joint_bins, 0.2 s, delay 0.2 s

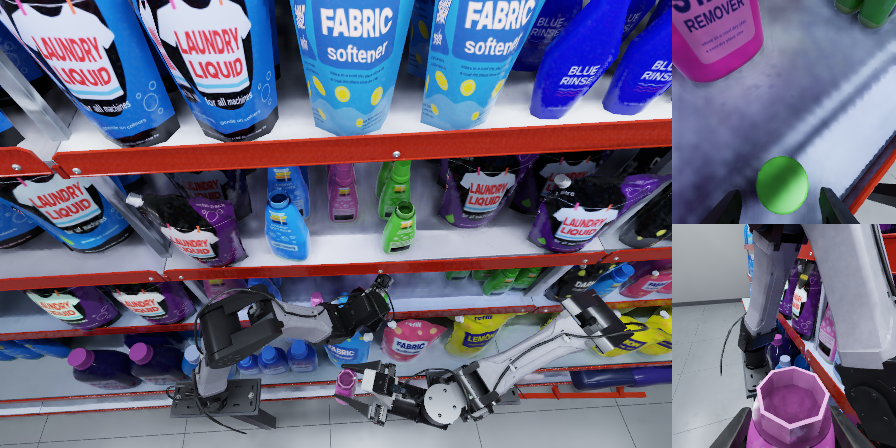R joints 112 50 17 28 41 1, -12 -2 226, 31 95 -7, 95 -31 3, 50. L joints -69 113 55 12 -20 -20, 224 -101 23, 56 -49 -67, -66 -75 0, 53. Camera -136 -3 969, 54 1 -84, -3 -100 -3

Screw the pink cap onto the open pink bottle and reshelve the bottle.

128 128 128 128 128 128 23 124 111 118 113 113 108 148
